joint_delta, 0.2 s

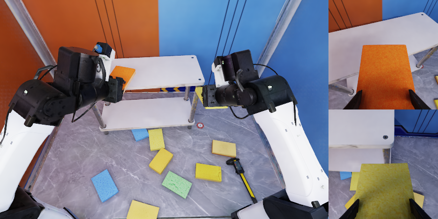R joints 20 88 115 -73 5 11, 347 -197 384, 68 14 -72, 13 -99 -6, 63. L joints -34 89 121 -64 -14 -9, 344 118 448, 82 -25 -52, -29 -96 0, 55. Camera -75 -26 810, 65 -1 -76, -2 -100 0

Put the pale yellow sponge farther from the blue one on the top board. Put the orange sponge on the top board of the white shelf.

R543624698503584522460 L508582598483373433459
